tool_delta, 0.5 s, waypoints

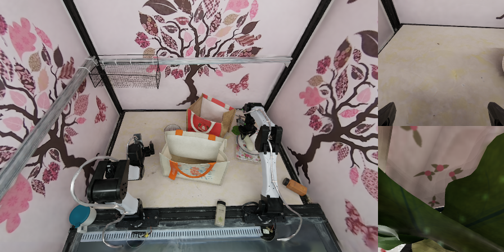R 390 848 603, 4 98 -18, 96 1 29, 42. L -277 782 505, -13 36 92, 99 1 13, 96. Camera 878, 1 77 64, 100 -1 0

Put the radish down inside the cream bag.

R440455353514548469495 L500500500
